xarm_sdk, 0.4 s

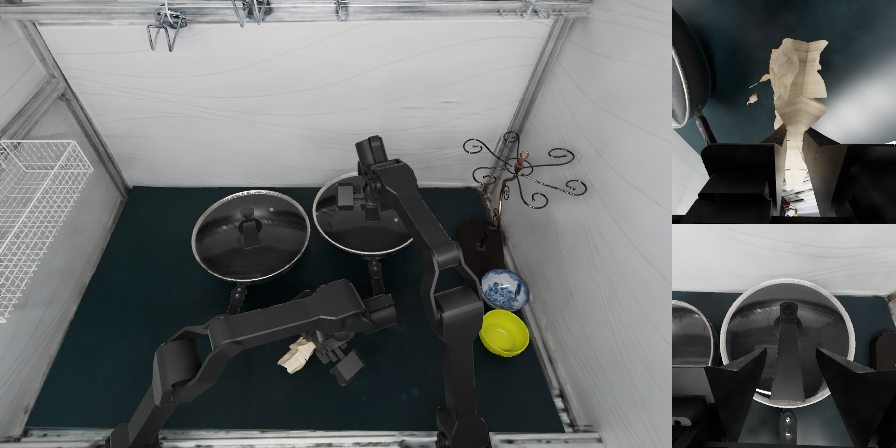R 523 -174 202, 59 -2 -81, 0 -100 2, 56. L 202 -34 111, 25 25 -94, -71 -61 -35, 11. Camera -136 -66 890, 65 -2 -76, -2 -100 0
right.set_servo_cartesian([523.4, -174.4, 202.0, 178.4, -36.1, 0.9])
right.set_gripper_position(555)
left.set_servo_cartesian([201.8, -34.3, 110.9, -159.5, 1.1, -48.7])
left.set_gripper_position(108)

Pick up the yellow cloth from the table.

right.set_servo_cartesian([523.5, -174.7, 201.9, 178.4, -36.1, 0.8])
right.set_gripper_position(553)
left.set_servo_cartesian([199.6, -35.3, 85.5, -163.4, 2.0, -48.3])
left.set_gripper_position(88)
